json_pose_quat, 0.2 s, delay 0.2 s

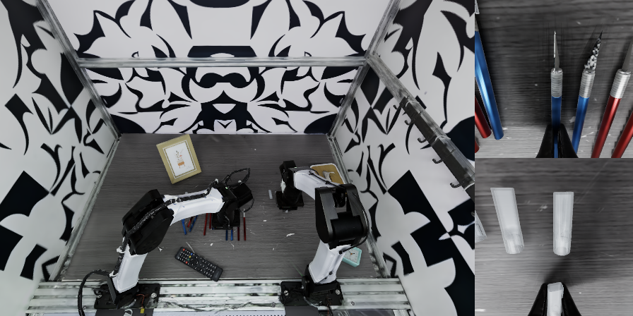R 304 -262 16, -1 0 -100, -1 -100 0, 11. L 230 -18 13, 0 -1 -100, 0 -100 1, 7. Camera -121 -45 885, 63 -2 -78, -2 -100 1
{"right": {"position": [0.304, -0.262, 0.016], "rotation": [0.002, -1.000, 0.003, 0.005], "gripper": 0.011}, "left": {"position": [0.230, -0.018, 0.013], "rotation": [0.003, 1.000, -0.002, 0.001], "gripper": 0.007}}

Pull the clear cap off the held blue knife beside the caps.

{"right": {"position": [0.305, -0.262, 0.017], "gripper": 0.023}, "left": {"position": [0.229, -0.017, 0.013], "rotation": [0.000, 1.000, -0.002, -0.001], "gripper": 0.022}}
